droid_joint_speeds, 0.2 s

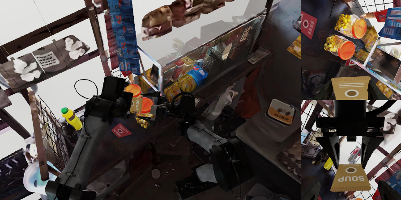R joints 3 73 32 52 -60 -29, 314 -68 286, 45 89 9, 67 -41 62, 92. L joints -35 94 103 -61 1 -92, 342 -15 291, 49 -37 -79, 66 -43 62, 55. Camera -112 41 970, 53 -18 -83, -34 -94 -1

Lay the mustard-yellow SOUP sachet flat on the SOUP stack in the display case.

[0.01, 0.01, 0.00, 0.00, 0.01, 0.00, 0.00, 0.00, 0.00, 0.00, 0.00, 0.00, 0.00, 0.52]
